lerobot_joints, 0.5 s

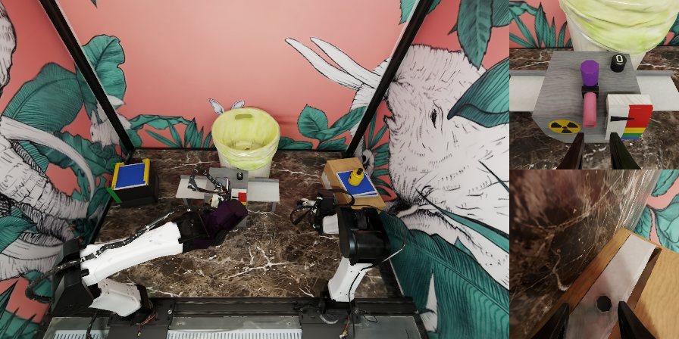R joints -1 104 35 35 22 -97, 415 -381 46, 76 -41 -51, 59 9 80, 47. L joints -61 83 68 -33 -48 -39, 284 41 244, 86 -5 -50, -6 -100 1, 26. Camera -122 -35 904, 63 -3 -77, -1 -100 3
{"right_j1.pos": -1.2, "right_j2.pos": 103.9, "right_j3.pos": 34.9, "right_j4.pos": 35.0, "right_j5.pos": 22.2, "right_j6.pos": -96.6, "right_grip.pos": 50, "left_j1.pos": -61.3, "left_j2.pos": 83.0, "left_j3.pos": 68.4, "left_j4.pos": -32.7, "left_j5.pos": -48.5, "left_j6.pos": -38.8, "left_grip.pos": 27}

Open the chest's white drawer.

{"right_j1.pos": -2.3, "right_j2.pos": 107.1, "right_j3.pos": 38.0, "right_j4.pos": 36.6, "right_j5.pos": 20.9, "right_j6.pos": -97.2, "right_grip.pos": 49, "left_j1.pos": -61.3, "left_j2.pos": 83.0, "left_j3.pos": 68.4, "left_j4.pos": -32.8, "left_j5.pos": -48.6, "left_j6.pos": -38.8, "left_grip.pos": 26}
